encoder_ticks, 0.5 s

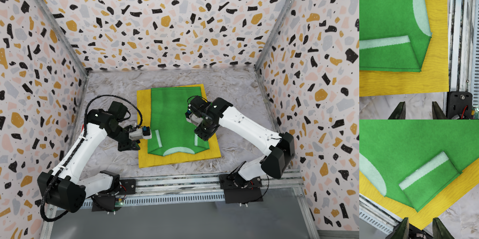R joints 44 82 76 -79 0 -1, 183 -128 170, 7 5 -100, 70 -71 1, 28. L joints -20 66 60 -78 25 63, 149 173 169, -7 -44 -89, -99 -8 12, 31. Camera -172 8 960, 49 -3 -87, -6 -100 1
2547,2984,2908,1151,2053,2037,28,1820,2802,2730,1156,2336,2762,31

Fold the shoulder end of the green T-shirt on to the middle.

2446,2947,2839,1153,1833,1721,29,1698,2891,2773,1201,2335,2761,32
